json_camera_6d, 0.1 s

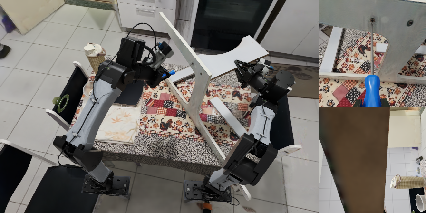R 305 -170 761, -61 -71 36, -6 49 87, 14. L 25 -122 712, 72 -6 69, 52 70 -49, 18. Camera 925, 1 -49 -87
{"right": {"position": [0.305, -0.170, 0.761], "rotation": [0.789, -0.508, 0.344, -0.063, 0.491, 0.869], "gripper": 0.014}, "left": {"position": [0.025, -0.122, 0.712], "rotation": [0.454, -0.710, -0.538, 0.519, 0.702, -0.488], "gripper": 0.018}}

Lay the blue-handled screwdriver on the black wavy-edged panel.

{"right": {"position": [0.302, -0.169, 0.760], "rotation": [0.779, -0.525, 0.342, -0.055, 0.487, 0.872], "gripper": 0.008}, "left": {"position": [0.022, -0.118, 0.709], "rotation": [0.516, -0.618, -0.593, 0.512, 0.777, -0.365], "gripper": 0.000}}
